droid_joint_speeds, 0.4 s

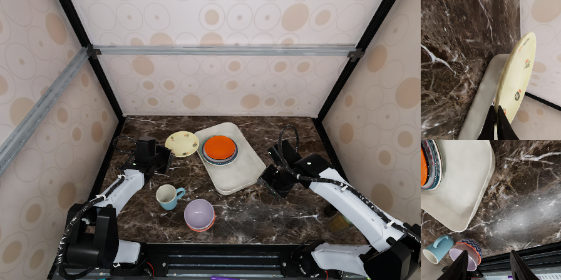R joints 33 73 68 -64 -7 71, 227 -146 177, 23 28 -93, -59 -72 -36, 50. L joints -6 80 48 -7 16 -77, 387 216 145, 71 -35 -61, 55 -28 79, 5. Camera -125 52 874, 63 0 -77, 1 -100 0

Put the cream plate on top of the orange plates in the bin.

[0.43, 0.12, 0.01, 0.07, 0.10, 0.28, 0.45, -0.29, 0.24, 0.16, 0.12, -0.13, -0.12, 1.00]
